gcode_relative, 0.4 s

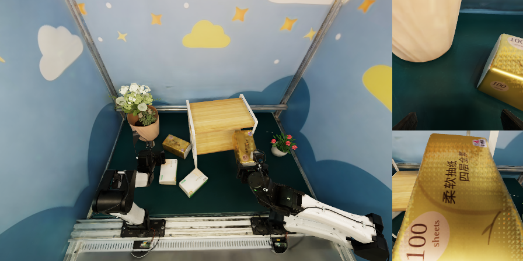R 219 -174 231, 95 6 -30, 7 -100 0, 75. L 379 295 52, 88 -2 -48, 0 -100 4, 92. Camera -118 75 875, 63 -3 -78, -2 -100 2

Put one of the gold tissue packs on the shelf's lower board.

T1 G91 G1 X66.2 Y3.8 Z-7.9 A-1.0 B0.5 C-1.9 S33.8
